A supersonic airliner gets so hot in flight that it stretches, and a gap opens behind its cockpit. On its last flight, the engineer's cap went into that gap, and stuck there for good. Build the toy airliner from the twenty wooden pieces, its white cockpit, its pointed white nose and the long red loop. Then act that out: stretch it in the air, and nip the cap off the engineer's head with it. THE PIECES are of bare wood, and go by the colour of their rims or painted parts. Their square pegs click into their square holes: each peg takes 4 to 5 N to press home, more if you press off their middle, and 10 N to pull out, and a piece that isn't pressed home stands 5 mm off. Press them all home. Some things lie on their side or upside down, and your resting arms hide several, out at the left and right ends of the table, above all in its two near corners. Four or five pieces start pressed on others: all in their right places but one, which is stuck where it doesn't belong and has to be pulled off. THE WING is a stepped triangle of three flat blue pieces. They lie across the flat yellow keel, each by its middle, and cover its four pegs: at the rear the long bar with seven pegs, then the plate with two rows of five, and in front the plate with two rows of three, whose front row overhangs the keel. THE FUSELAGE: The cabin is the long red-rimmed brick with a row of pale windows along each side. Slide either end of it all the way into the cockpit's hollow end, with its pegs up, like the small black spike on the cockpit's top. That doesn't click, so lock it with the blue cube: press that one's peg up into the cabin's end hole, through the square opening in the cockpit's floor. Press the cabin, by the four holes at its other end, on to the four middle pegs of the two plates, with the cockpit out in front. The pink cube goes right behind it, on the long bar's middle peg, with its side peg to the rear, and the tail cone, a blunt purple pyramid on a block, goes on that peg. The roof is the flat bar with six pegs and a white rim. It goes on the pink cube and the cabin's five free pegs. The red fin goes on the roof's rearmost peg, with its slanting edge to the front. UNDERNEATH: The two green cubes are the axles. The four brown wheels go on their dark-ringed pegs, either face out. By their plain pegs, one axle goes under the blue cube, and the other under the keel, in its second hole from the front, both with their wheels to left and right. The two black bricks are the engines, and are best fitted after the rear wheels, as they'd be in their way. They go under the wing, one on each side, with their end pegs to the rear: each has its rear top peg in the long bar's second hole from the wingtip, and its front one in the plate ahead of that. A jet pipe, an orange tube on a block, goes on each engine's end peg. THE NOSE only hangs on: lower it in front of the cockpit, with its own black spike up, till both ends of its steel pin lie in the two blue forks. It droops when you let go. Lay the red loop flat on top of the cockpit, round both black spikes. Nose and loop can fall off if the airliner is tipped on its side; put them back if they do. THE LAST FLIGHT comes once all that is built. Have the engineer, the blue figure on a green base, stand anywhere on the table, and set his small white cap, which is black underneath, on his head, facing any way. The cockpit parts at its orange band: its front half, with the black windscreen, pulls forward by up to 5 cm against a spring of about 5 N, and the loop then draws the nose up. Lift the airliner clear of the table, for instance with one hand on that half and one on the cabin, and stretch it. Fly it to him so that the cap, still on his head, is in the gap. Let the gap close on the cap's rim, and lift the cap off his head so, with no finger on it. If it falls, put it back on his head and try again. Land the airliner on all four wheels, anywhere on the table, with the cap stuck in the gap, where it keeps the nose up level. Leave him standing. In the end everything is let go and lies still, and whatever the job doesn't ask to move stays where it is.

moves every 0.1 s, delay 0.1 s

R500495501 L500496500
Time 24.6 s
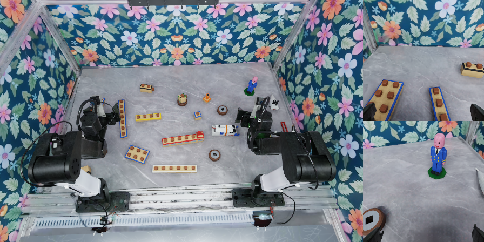C559 R582699386510540591599504488096 L417690387495521598600499506097

R500490502 L500491501
R500476504 L497487502497499500500
R501461507 L494482504496498500500
R504455506499501500500 L489486505491497500500
R507460501494501500500 L483498503485495500500
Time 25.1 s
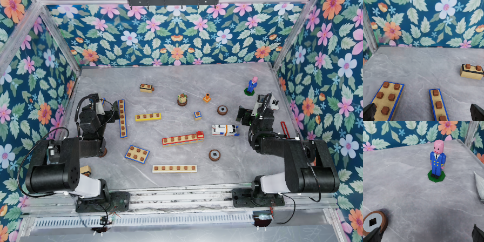C559 R582692387510540591599504487096 L417685387494523597600499506097

R514482494485503499500 L477513499478494499500
R518501488478504499500 L475523495474493499500
R520515483473504499500 L475526489472493498500
R521519479471503500500 L477525484472494498500
R521516475471503501500 L478521479472494498500
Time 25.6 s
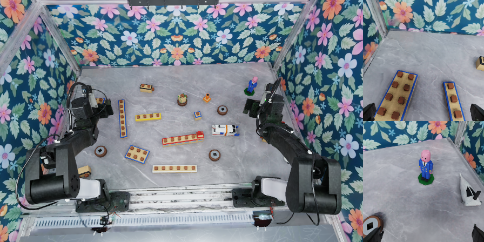C559 R588685386515554583598501481096 L408687388487545589599499514097

R520514473471503502500 L479517475472494498500
R517513468470502503500 L481512469472495497500
R515511463470502504500 L482509464473494496500
R512507458471502505500 L485507458472494495500
R510504455471502506500 L488504454472495495500
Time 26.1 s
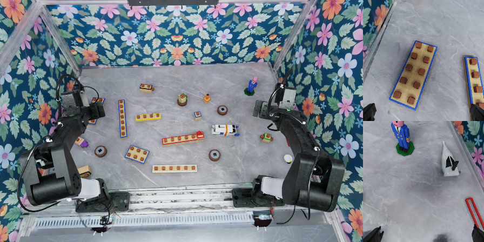C559 R597687377519578560597496475096 L400691381483570569597501523097

R506500451471502508500 L492499450472495494500
R504497448471502509500 L494496446472495493500
R500493446472501510500 L497492442473495493500
R497491444472501511500 L500490440473496492500
R494493455478500509500 L503493451479497494500
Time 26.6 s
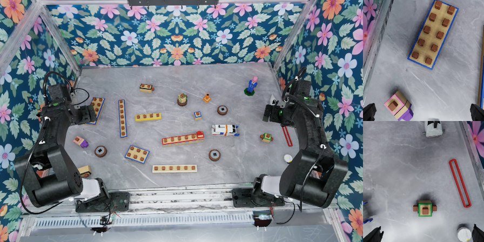C559 R603685362515593533595495470096 L395689366485589544595501530097

R491493459481500509500 L506490451480497493500
R490492464483500509500 L507489452481498493500
R492490468486500508500 L505485454482497494500
R494490475489500507500 L506484458485498495500
R494493480491499505500 L508487462487498495500
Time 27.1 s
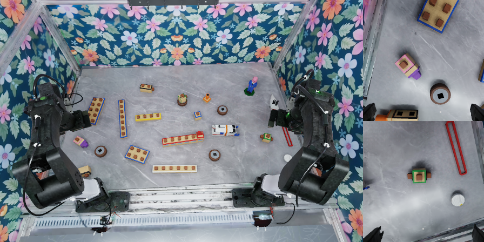C559 R602682350508599514595497468096 L396685352491597523594501534097

R494494485493499504500 L507488467489499495500
R495495488494499504500 L506489472490499496500
R496495490496499503500 L505490477492499497500
R497495492497499503500 L505492481493499498500
R497495494497499502500 L504493482494499498500
